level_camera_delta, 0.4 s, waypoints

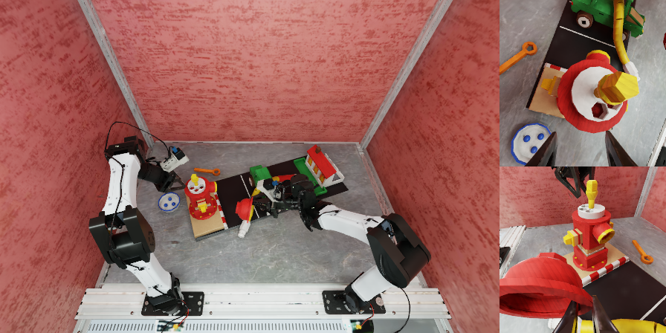R 22 707 413, -95 25 17, 18 1 98, 13. L -245 671 465, 57 79 23, 58 -19 -79, 45. Camera 886, 1 78 63, 100 -1 0

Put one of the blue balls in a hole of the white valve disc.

R505480495503499509487 L470495512481459504484
